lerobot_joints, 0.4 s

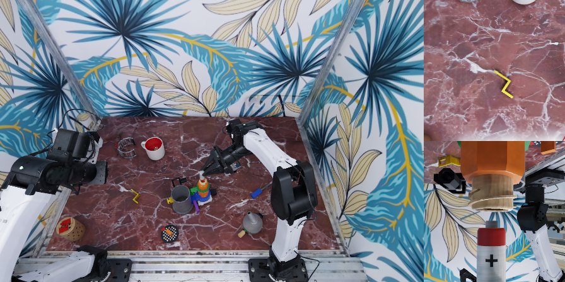R joints 20 108 92 -75 -60 87, 281 -49 211, -31 81 -49, -93 -36 -1, 17. L joints -13 62 81 -78 -7 -12, 233 271 288, 50 0 -86, 0 -100 0, 23. Camera -109 -65 883, 62 -1 -78, 0 -100 1
{"right_j1.pos": 19.9, "right_j2.pos": 107.7, "right_j3.pos": 91.8, "right_j4.pos": -75.1, "right_j5.pos": -59.8, "right_j6.pos": 87.2, "right_grip.pos": 18, "left_j1.pos": -13.1, "left_j2.pos": 61.9, "left_j3.pos": 80.6, "left_j4.pos": -78.3, "left_j5.pos": -7.0, "left_j6.pos": -12.0, "left_grip.pos": 25}

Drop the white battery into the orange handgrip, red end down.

{"right_j1.pos": 19.8, "right_j2.pos": 107.6, "right_j3.pos": 90.6, "right_j4.pos": -74.0, "right_j5.pos": -59.7, "right_j6.pos": 87.3, "right_grip.pos": 3, "left_j1.pos": -13.1, "left_j2.pos": 61.9, "left_j3.pos": 80.6, "left_j4.pos": -78.3, "left_j5.pos": -7.0, "left_j6.pos": -12.0, "left_grip.pos": 25}
